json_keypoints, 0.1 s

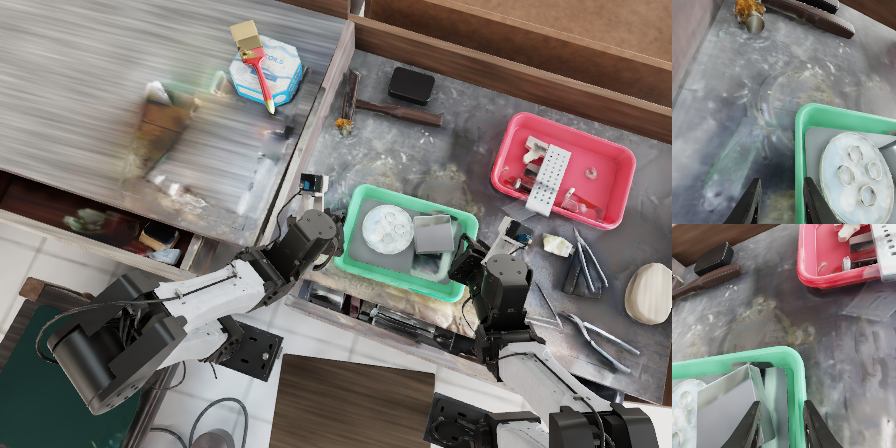R 316 -128 36, 77 26 -58, 3 -93 -38, 32. L 284 130 35, 76 -17 -63, 6 -94 33, 31. Camera 29 39 892, 27 9 -96, 33 -94 0
{"right": {"points": [223.3, -159.9, 105.5, 315.1, -104.2, 45.9, 316.8, -152.6, 26.2]}, "left": {"points": [192.8, 150.9, 110.2, 285.8, 106.3, 43.7, 282.6, 154.6, 26.7]}}

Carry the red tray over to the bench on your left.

{"right": {"points": [223.8, -160.8, 108.0, 315.8, -106.1, 47.8, 317.2, -154.6, 28.6]}, "left": {"points": [194.1, 149.7, 113.4, 286.8, 104.3, 47.0, 283.9, 153.0, 29.8]}}
